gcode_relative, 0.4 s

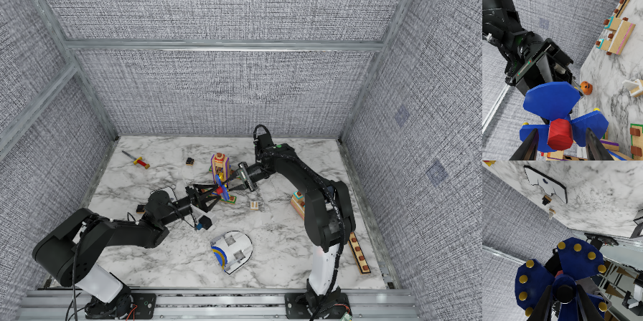R 323 -19 189, -20 87 -44, -76 -43 -50, 24. L 301 19 183, 47 -88 1, -23 -13 -97, 47. Camera -128 -60 869, 64 -1 -77, 0 -100 1

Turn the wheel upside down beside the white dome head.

T1 G91 G1 X0.0 Y0.0 Z0.0 A0.0 B0.0 C0.0 S0.0
T2 G91 G1 X0.1 Y0.4 Z-0.1 A0.0 B0.0 C0.0 S41.6
